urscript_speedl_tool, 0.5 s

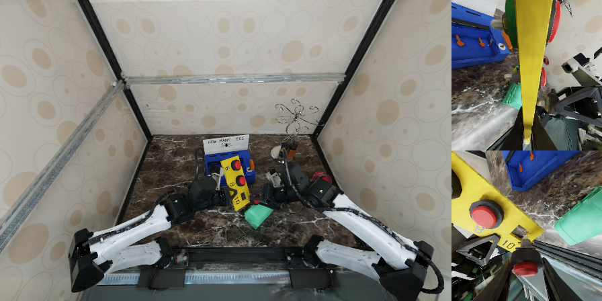R 115 642 299, -68 71 19, 70 70 -13, 44. L 25 640 327, 73 50 47, 67 -68 -31, 8. Camera 883, -1 76 65, 100 1 0

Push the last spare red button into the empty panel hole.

speedl(in_tool([0.001, -0.001, 0.002, 0.00, 0.01, 0.00]), a=5) # right
rq_move(170) # right
speedl(in_tool([0.000, 0.000, 0.000, 0.00, 0.00, 0.00]), a=5) # left
rq_move(255) # left
